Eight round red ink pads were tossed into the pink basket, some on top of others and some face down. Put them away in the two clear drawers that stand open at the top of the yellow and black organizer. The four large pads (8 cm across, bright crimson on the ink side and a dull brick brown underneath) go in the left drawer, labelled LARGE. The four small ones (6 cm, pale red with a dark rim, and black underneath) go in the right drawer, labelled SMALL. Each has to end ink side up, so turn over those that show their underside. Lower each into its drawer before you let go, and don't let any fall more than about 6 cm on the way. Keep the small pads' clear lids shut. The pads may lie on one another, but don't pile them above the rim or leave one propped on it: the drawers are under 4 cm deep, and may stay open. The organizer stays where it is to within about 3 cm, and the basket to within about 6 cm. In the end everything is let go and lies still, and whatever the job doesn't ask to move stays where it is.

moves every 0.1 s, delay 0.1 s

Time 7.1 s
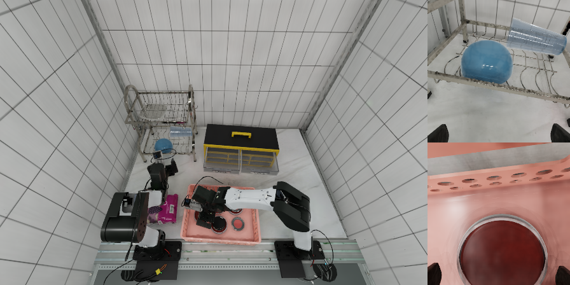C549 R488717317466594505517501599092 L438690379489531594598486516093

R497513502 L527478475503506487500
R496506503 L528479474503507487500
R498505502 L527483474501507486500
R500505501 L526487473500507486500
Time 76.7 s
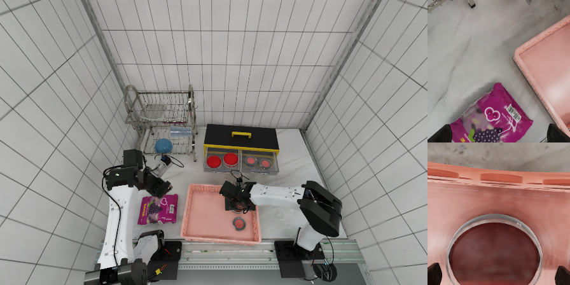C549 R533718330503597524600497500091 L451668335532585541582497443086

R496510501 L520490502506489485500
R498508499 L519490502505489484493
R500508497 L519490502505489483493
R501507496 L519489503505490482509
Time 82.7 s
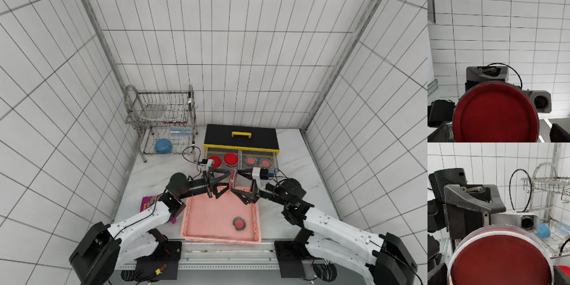C549 R520646328405489530530502595081 L518647329597489520488401504084

R494500490500495500500 L509499488499507500490
R494501490500495500490 L509500487499508500500
R494501490500495500490 L508500487498508500500
R494501490500495500490 L508500487498508500500
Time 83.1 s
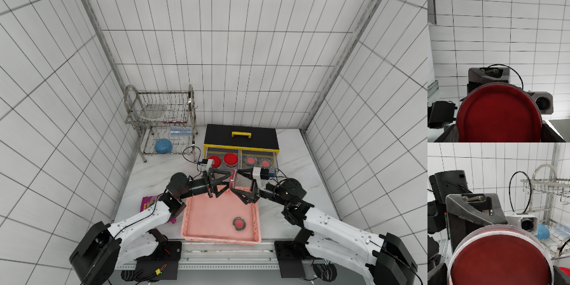C549 R520646328405489530530502595081 L518646329597489521488401504075

R494501490500495500504 L508500487498508500500
R494501490500494500500 L508501487498508500500
R494501490500494500490 L508500487498508500500
R494501490500494500490 L508501487498508500500
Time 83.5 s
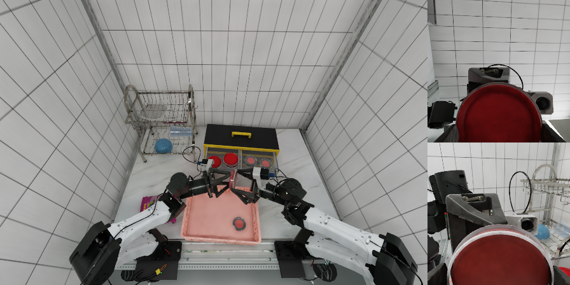C549 R520646328405489530530502595081 L518646329597489521488401504075

R494501490500495500490 L508501487498508500500
R494501490500495500504 L508501487498508500500
R494501490500495500500 L508501487498508500500
R494501490500494500490 L508501487498508500500
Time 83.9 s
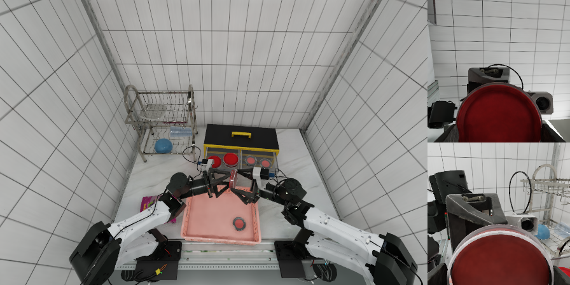C549 R520646328405489530530502595081 L518646329597489521488401504075

R494501490500494500490 L506501488498508500518
R494501490500495500490 L504501488498508500518
R494500490500495500504 L499503489498508500510
R494499490501495501500 L494505491498508501500
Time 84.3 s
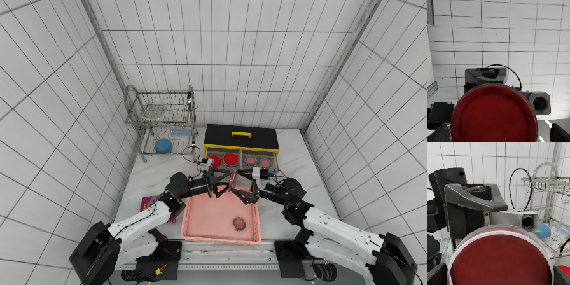C549 R519646328405490529529503596081 L518646329597488521487401503091

R494499491501495501490 L489506492498508501500
R496499493501496501490 L486506493497507501500
R498499496 L487508495497505501500
R501497500500501501504 L490510495496504501500
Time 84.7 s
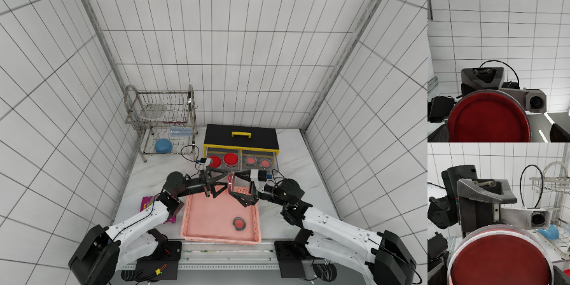C549 R517647325403490524524502597081 L515645329598487517487401502091

R502497502 L496511495496504501500
R502498502500502501490 L500510495496504501500
R502498502 L502508495497503501500
R502498502 L504509496497502501500
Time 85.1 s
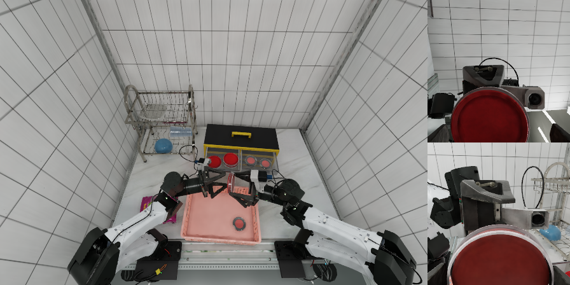C549 R517646325403489524523502597081 L514645328598487515487401503091

R502499502500501500504 L505509496497502501500
R501500502 L506509496497502501500
R501501502500501500490 L504509499497501501500
R501501502 L502508501497500501500
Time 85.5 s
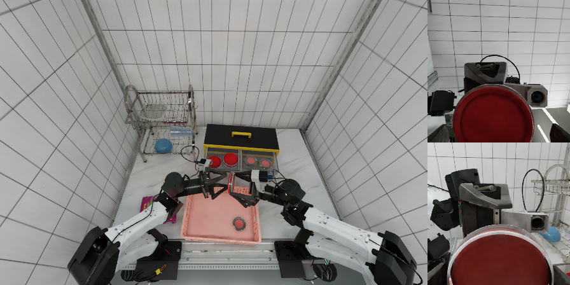C549 R518646325403488523523502597081 L515645327598488513487401504091

R501501502 L501507502497500501500
R501501502500501500504 L501507502
L501507501
R500501501500500500490 L501506501
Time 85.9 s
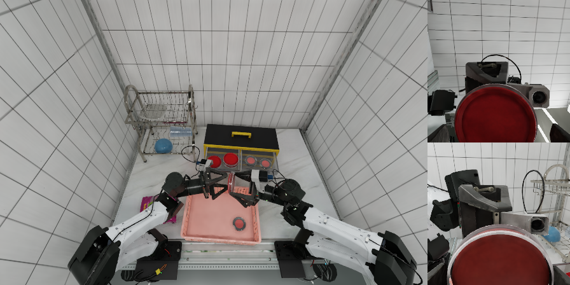C549 R518646325404488524524502597081 L516646327598488513488401504091

L500505500
L500504500
R499502500499500499504 L500504500
R499502500 L500502500
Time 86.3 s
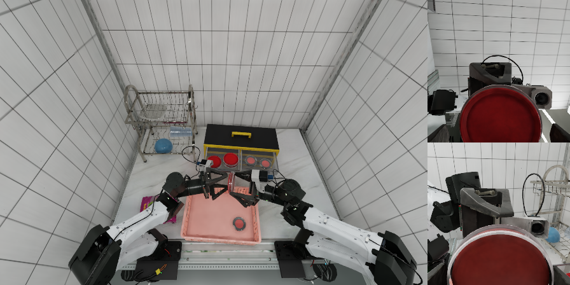C549 R518645325404488524524502597081 L516647327599489513488401506091

R500502500499500499490
R500502501
R500502500
R499502500499500499504
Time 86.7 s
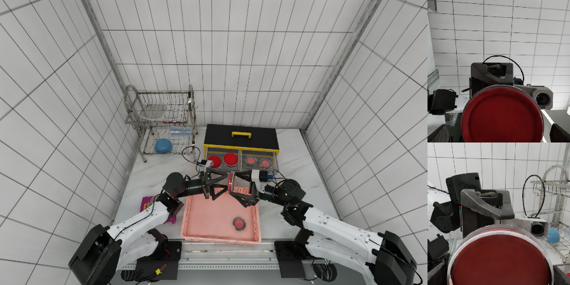C549 R518646325404488524524502597081 L516647327599489513488401506091

hold
R500501500500500500490
hold
R500499500500500500504
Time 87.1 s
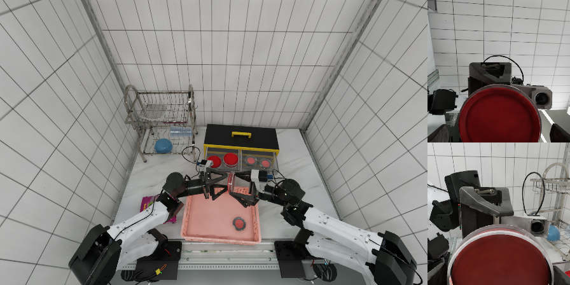C549 R518646325404489524524502597081 L516647327599489513488401506091

hold
R500499500500500500490 L503500499
L506500498
L510499497
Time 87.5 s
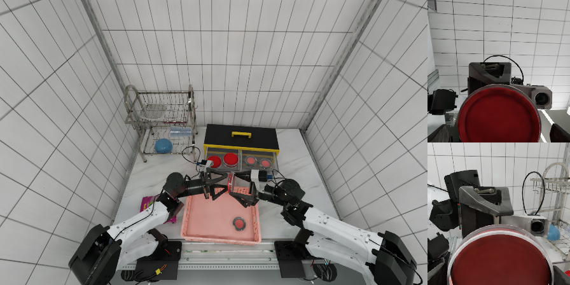C549 R518646325404489524524502597081 L516647326599489513488401506091

R500499500501500500504 L513499498
L512497500
R500499500501500500490 L510495502502498500500
L506493503503497499500
